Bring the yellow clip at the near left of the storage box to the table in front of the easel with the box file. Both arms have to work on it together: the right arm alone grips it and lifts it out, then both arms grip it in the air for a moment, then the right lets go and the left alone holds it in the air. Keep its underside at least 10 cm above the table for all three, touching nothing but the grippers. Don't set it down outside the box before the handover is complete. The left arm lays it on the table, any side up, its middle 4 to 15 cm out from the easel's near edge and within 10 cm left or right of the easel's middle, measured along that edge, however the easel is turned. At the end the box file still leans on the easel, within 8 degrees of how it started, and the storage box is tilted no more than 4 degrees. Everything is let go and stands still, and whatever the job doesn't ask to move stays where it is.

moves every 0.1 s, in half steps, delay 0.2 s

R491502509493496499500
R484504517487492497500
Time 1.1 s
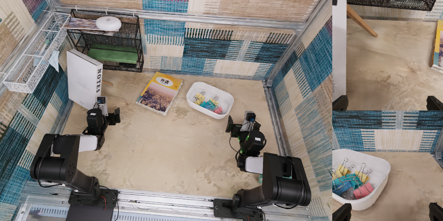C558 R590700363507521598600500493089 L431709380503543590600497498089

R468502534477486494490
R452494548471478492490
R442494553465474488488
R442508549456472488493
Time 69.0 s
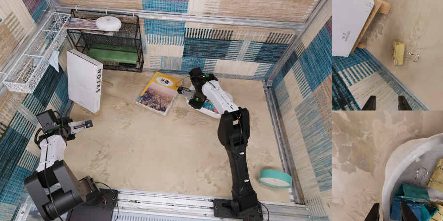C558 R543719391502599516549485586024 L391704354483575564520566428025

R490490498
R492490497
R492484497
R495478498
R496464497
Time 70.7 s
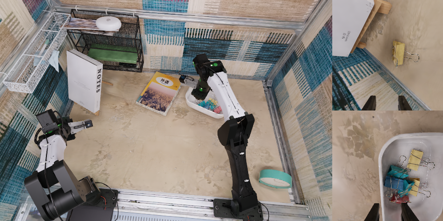C558 R543695390498598521550482585024 L391704354483575564520566428025

R492516488492500497500
R492514493
R493514495
R494512496
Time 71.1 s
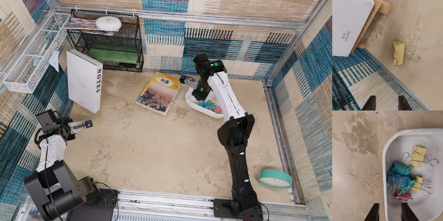C558 R543696388499598518549484586024 L391704354483575564520566428025

R497506499
hold
hold
hold
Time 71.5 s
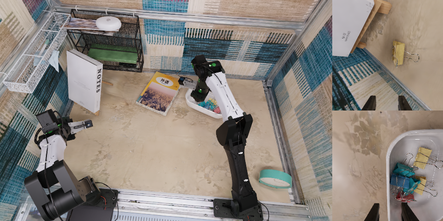C558 R542697387499599516549486586024 L391704354483575564520566428025

hold
hold
hold
hold
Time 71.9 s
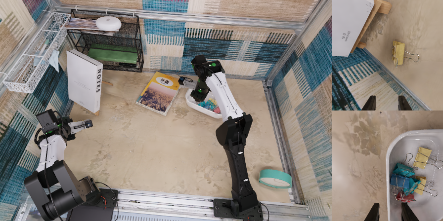C558 R542697387499599516549486586024 L391704354483575564520566428025

hold
hold
hold
hold
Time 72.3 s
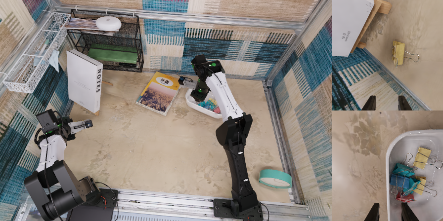C558 R542697387499599517549486586024 L391704354483575564520566428025

hold
hold
hold
hold
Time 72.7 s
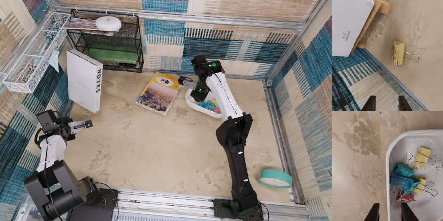C558 R542697387499599517549486586024 L391704354483575564520566428026

done
